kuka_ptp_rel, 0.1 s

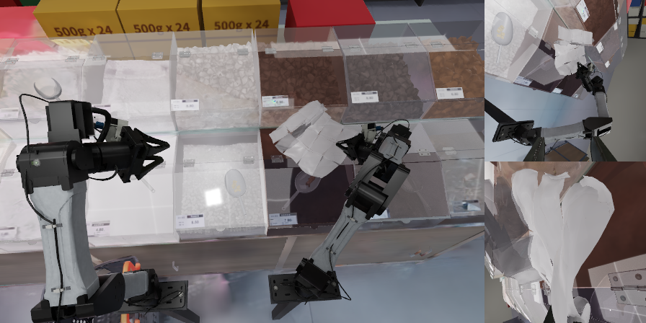R joints -40 130 102 -50 -59 1, 451 -425 236, 64 58 -51, -21 -50 -84, 11. L joints 3 75 113 -91 44 -48, 234 124 549, 46 -67 -58, 34 -47 81, 40. Camera -141 -38 1064, 55 -3 -84, -6 -100 -1

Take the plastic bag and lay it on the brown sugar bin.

R: PTP_REL {A1 0.16, A2 0.17, A3 2.27, A4 -5.05, A5 2.34, A6 -3.91}
R: GRIP(0.0)
L: GRIP(39.7)
